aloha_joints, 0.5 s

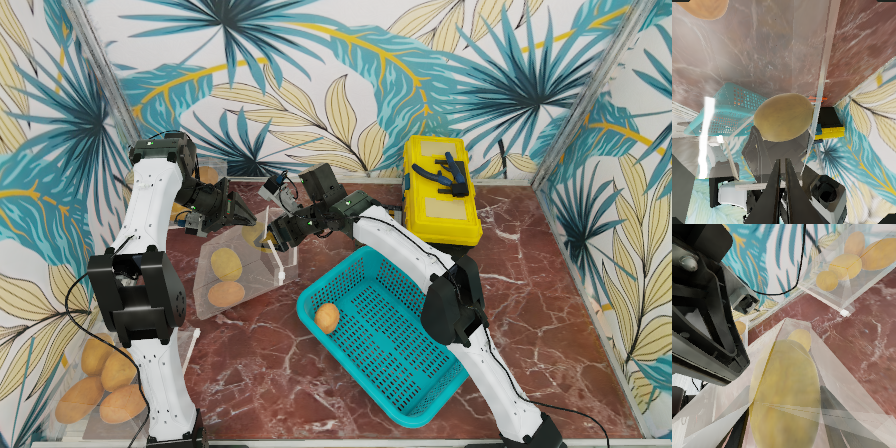R joints 40 146 142 -38 -38 3, 415 196 171, 3 85 -53, 83 -31 -46, 64. L joints 6 118 120 -88 44 -87, 413 224 227, 11 -69 -72, 99 6 10, 4. Camera -118 68 875, 63 -3 -78, -1 -100 3
[0.102, 2.056, 2.095, -1.529, 0.776, -1.519, 0.04, 0.697, 2.555, 2.482, -0.661, -0.661, 0.049, 0.69]

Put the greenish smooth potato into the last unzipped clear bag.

[0.096, 2.044, 2.090, -1.551, 0.802, -1.520, 0.00, 0.687, 2.582, 2.458, -0.615, -0.699, 0.059, 0.83]
